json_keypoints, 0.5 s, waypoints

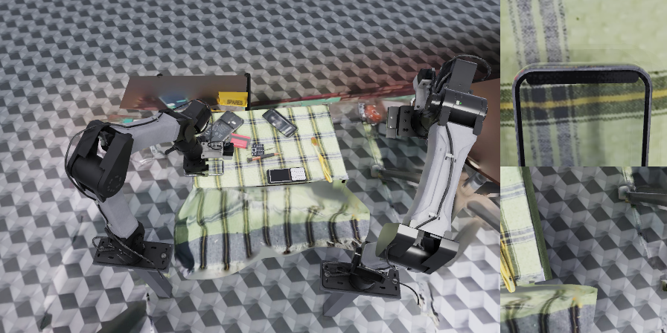R 277 -358 323, 51 -1 -86, 0 -100 2, 92. L 280 156 47, 8 -23 -97, -99 -16 -4, 52. Camera -285 -48 1015, 51 6 -86, 11 -99 0
{"right": {"points": [215.5, -356.9, 426.1, 277.0, -302.5, 322.2, 277.2, -414.5, 324.2]}, "left": {"points": [270.1, 183.2, 163.7, 244.3, 149.8, 45.7, 315.4, 161.7, 48.9]}}

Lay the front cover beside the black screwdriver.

{"left": {"points": [298.2, 151.4, 163.8, 255.0, 134.5, 47.9, 320.9, 114.6, 46.7]}}
